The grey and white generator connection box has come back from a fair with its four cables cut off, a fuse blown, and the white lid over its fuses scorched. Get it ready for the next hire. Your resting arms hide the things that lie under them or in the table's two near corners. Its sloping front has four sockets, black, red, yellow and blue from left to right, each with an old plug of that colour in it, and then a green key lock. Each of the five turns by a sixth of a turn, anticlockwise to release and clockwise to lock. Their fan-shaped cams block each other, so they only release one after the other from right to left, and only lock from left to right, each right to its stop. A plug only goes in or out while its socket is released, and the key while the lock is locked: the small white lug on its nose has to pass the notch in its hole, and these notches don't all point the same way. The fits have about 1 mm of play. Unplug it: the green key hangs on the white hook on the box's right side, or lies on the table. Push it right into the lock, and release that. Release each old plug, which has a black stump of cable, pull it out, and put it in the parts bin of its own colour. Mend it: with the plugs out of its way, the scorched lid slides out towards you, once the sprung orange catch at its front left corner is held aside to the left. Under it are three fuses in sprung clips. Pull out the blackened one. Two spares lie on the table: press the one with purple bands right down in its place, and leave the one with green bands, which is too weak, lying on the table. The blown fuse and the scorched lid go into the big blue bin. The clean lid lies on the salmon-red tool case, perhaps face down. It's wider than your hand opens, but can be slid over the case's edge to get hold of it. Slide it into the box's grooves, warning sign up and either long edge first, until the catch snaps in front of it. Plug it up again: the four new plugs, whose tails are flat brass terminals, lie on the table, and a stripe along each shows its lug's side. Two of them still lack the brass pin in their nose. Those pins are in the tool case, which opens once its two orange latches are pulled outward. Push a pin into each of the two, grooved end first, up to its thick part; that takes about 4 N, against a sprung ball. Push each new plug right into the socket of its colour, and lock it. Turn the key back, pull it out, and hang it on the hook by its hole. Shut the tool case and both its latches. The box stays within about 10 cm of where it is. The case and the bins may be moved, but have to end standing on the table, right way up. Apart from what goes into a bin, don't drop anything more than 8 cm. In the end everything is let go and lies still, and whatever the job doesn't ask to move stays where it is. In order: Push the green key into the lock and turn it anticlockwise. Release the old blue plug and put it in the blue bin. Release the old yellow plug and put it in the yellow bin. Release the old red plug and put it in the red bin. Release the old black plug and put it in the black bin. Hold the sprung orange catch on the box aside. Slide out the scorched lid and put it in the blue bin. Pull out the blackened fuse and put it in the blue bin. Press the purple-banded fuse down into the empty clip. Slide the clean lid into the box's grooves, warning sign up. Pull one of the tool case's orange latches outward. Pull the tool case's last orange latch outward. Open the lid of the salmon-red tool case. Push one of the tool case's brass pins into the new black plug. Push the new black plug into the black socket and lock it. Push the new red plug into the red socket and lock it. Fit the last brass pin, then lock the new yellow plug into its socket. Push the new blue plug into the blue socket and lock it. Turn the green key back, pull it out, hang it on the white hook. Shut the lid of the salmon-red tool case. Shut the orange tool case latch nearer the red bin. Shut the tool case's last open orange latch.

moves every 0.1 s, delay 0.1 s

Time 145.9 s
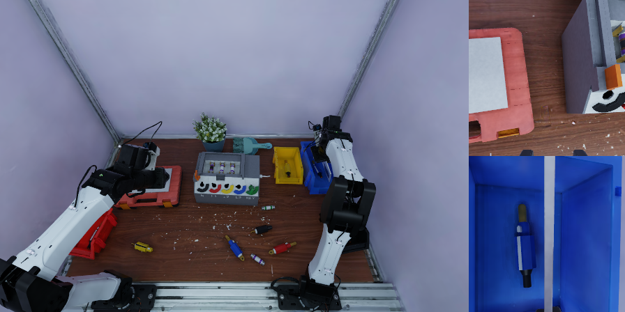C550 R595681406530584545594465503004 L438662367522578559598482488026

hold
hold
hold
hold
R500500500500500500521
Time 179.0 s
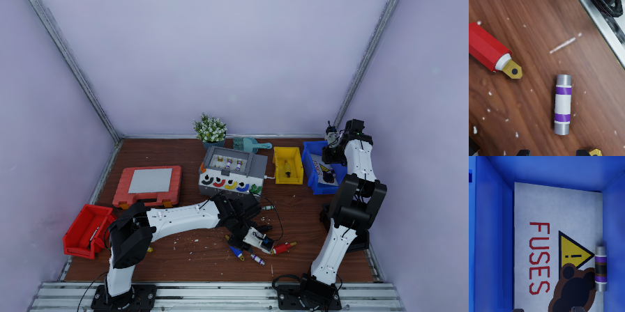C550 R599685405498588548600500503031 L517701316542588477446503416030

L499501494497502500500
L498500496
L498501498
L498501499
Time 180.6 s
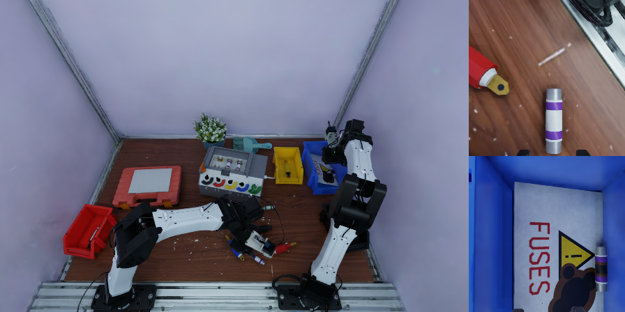C550 R599685405498588547600500503031 L519704313541587472443501418030

L503513498
L503513499
L503513499
L503513499
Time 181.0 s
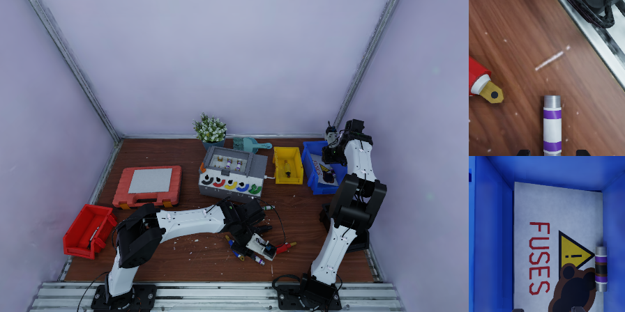C550 R599685405498588547600500503031 L520707312541587472442501419030

L504513499
L503513499
L503513499
L502514499500498501500
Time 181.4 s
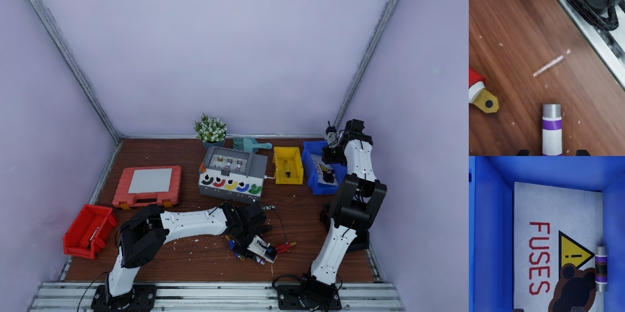C550 R599685405498588547600500503031 L521709311541587472441501419030

L503514500
L503514500
L503512499
L504511499
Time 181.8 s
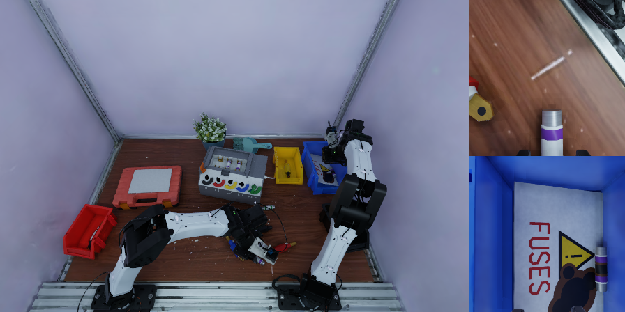C550 R599685405498588547600500503031 L522712310541587471441501419030

L503512498501498501500
L503513499
L503514499
L502511501
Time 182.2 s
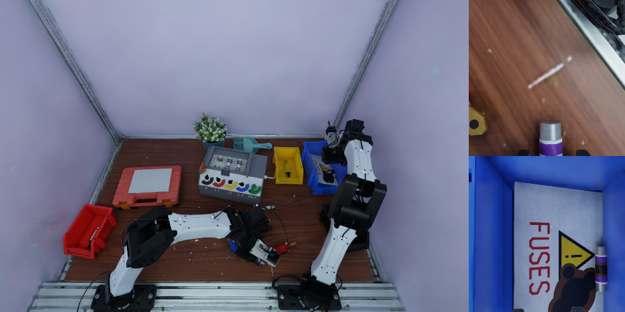C550 R599685405498588547600500503031 L523714309540587471441500419030

L501508502
L500505502
L499505502
L499505502
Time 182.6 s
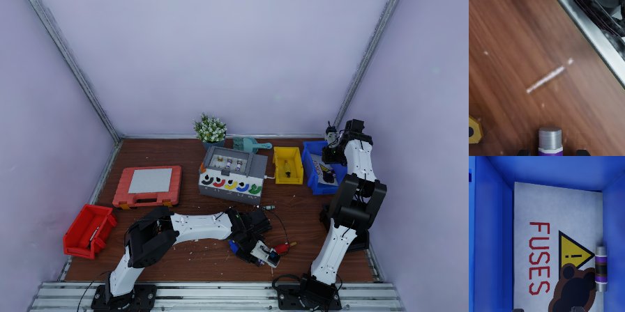C550 R599685405498588547600500503031 L523715309540587471441500419030

L499504503
L500502503
L500501502501500500476
L499501501501500500476
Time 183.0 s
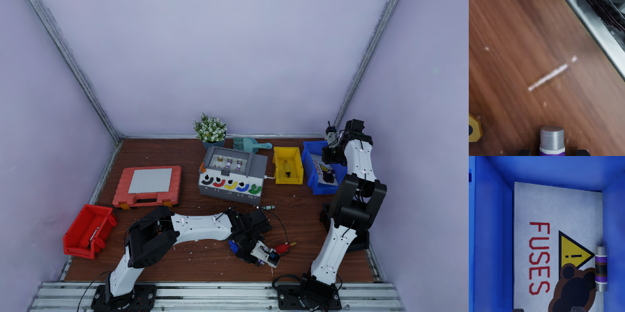C550 R599685405498588547600500503031 L523716309540587472442501418024

L499501500500500500489
L499501500500500500493
L499501500500501500493
L499501500500501500493
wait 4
L498483508500496501490
L497466516500492502490
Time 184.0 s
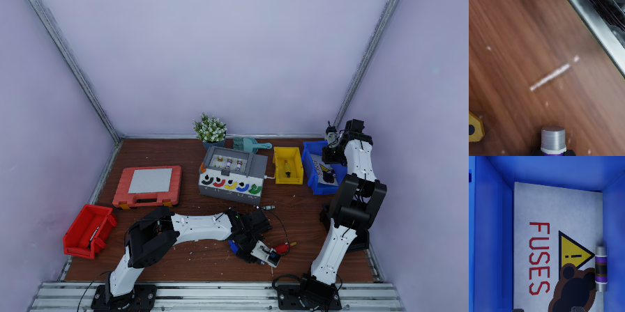C550 R599685405498588547600500503031 L524716309541587472443501418014

L496457528501485504490
L496449541501478503490
L494446547502474502490
L490445547502472502490
